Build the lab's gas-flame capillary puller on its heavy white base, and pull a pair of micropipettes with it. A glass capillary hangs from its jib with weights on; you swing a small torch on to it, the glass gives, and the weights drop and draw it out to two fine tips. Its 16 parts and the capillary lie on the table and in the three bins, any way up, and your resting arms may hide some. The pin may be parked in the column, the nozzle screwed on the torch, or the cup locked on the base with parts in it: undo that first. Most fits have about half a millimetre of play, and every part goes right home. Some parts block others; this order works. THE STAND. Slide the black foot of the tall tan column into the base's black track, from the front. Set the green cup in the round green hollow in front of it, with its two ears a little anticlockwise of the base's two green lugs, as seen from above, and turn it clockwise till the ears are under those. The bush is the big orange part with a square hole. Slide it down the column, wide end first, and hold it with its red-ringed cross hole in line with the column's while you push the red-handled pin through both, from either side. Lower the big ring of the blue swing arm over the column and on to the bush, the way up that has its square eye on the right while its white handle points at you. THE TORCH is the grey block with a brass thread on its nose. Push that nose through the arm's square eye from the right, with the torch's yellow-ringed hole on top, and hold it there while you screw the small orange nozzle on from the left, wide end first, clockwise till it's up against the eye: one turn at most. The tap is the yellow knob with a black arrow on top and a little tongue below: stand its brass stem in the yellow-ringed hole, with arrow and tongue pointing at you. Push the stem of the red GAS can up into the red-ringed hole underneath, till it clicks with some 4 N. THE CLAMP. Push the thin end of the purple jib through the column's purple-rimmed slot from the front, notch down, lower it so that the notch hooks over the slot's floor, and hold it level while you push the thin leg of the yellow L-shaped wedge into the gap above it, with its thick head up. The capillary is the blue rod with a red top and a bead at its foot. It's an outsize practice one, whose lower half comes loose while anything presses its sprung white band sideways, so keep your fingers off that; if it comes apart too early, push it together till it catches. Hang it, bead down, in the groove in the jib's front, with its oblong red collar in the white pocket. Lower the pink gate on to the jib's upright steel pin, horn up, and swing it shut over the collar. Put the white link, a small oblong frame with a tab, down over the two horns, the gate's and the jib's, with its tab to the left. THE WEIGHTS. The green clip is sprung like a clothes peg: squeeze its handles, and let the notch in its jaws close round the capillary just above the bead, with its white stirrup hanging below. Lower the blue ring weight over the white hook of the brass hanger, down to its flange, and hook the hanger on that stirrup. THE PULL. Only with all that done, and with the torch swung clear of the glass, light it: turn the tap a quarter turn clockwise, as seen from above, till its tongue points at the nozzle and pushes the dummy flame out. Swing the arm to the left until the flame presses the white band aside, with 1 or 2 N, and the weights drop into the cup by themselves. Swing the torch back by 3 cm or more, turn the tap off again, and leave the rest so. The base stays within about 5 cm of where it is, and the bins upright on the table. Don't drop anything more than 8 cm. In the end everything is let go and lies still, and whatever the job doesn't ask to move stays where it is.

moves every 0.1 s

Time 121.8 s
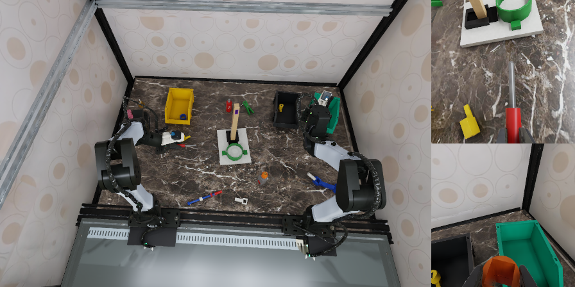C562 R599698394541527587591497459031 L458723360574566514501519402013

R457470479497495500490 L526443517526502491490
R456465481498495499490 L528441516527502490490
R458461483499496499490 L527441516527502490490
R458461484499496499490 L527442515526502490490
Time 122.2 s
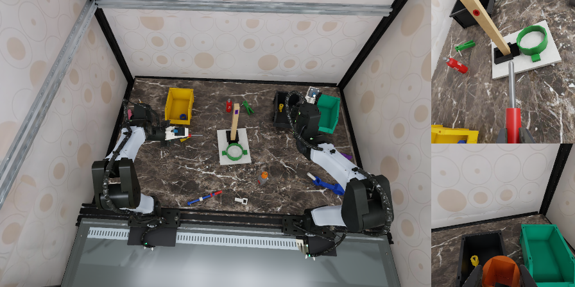C562 R581686389530527591595496470031 L466706363580555526500543410013

R459462483499496499490 L527441516526502490490
R459462483499496499490 L527440515527503490490
R460463483499496499490 L527438515528503489490
R460462483499496499490 L527438514528503489490
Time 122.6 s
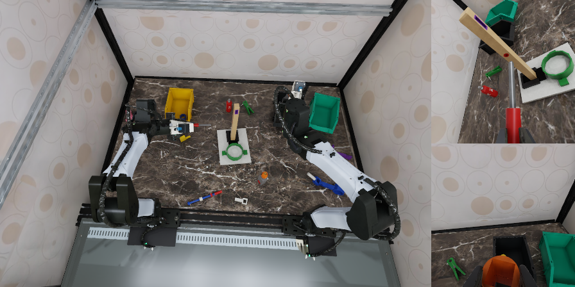C562 R563673385520526595598496481031 L475691366585540533502562422013

R466467484499498499490 L522447511524502491490
R472471486499499499490 L517454510521501493490
R476476489498499498490 L513461509518500494490
R476480491498499498490 L510468507515500495490
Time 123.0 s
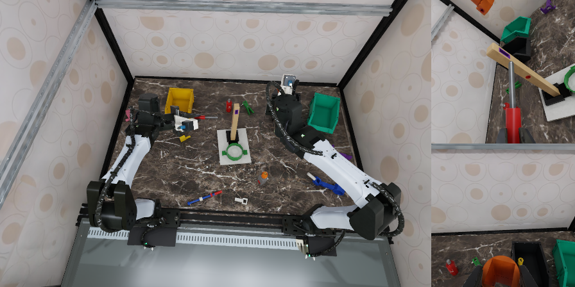C562 R550660381512524596599497488031 L481682367589529535503572431013

R473482493498498498490 L508473506513500496490
R472483493498498498490 L506476505512500497490
R483489496498499498490 L505479504510499498490
R481490497498498499490 L503481504509499498490
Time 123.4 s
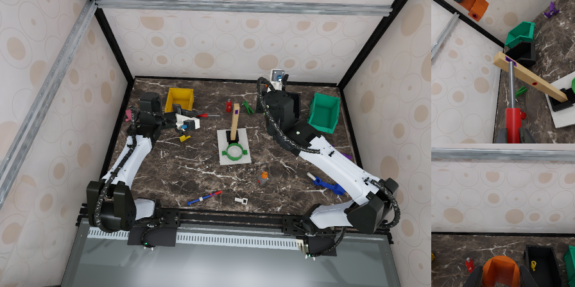C562 R539653379505524597600497495031 L483679367590526535504575434013

R477490497499495499490 L501482504509498498490
R466486497500492500490 L500483505509498499490
R472490498500493500490 L500484504509498499490
R476497501499491500490 L500485504508498499490
